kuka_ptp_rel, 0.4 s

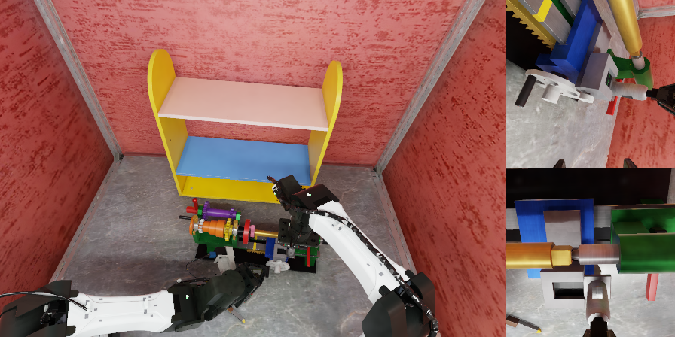R joints 29 96 89 -78 2 34, 278 -155 180, 8 0 -100, -9 -100 0, 11. L joints -68 85 42 13 -19 -96, 203 -63 152, 60 -64 -48, 27 -41 87, 36. Camera -60 -33 882, 66 0 -75, 4 -100 3

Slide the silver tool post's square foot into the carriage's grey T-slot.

R: PTP_REL {A1 0.42, A2 0.30, A3 0.30, A4 0.30, A5 -0.29, A6 0.52}
R: GRIP(0.0)
L: GRIP(36.2)
